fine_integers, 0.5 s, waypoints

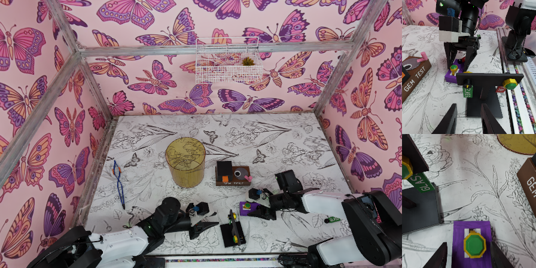R 200 -117 39, 8 76 -64, 99 -11 -2, 49. L 136 31 116, 17 -93 -32, -98 -18 0, 29. Camera -117 66 887, 64 0 -77, -2 -100 -2
20045,-11727,3921,-18122,-16039,-8328,4857,13611,3053,11632,15936,-13289,11481,2907

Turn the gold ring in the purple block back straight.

19896,-13200,9500,-17869,-16027,-8546,5012,13613,3051,11621,15949,-13293,11464,3008
